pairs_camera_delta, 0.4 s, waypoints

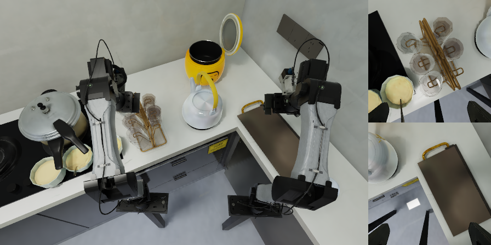R 335 -55 732, 1 7 100, 100 1 -1, 92. L -218 -62 749, 1 8 100, 100 2 -1, 92. Camera 900, -1 -54 -84

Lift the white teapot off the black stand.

R: position x=-44 y=-39 z=+9 rotation rx=+5.0 ry=-4.1 rz=-6.9 grip=-12
